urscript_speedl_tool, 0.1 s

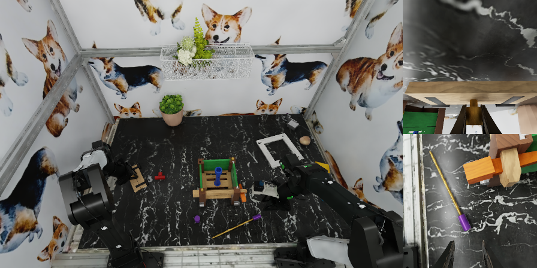R 237 797 310, -52 85 -8, 9 15 98, 34. L -309 825 457, 41 87 25, -52 0 86, 17. Camera 891, -1 76 64, 100 1 0

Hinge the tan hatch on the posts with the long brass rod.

speedl(in_tool([-0.062, -0.009, 0.036, 0.25, 0.18, -0.57]), a=5) # right
rq_move(162) # right
speedl(in_tool([0.000, 0.000, 0.000, 0.00, 0.00, 0.00]), a=5) # left
rq_move(255) # left
